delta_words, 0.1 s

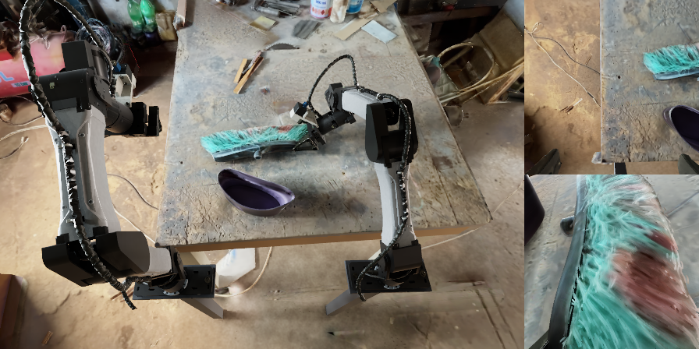R 99 815 594, -82 54 -17, -5 23 97, 77. L -285 540 430, 1 90 44, 100 -2 2, 93. Camera 839, -1 87 50, 100 1 0

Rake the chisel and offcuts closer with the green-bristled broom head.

R right 0 tipaway 0 close 2 L right 0
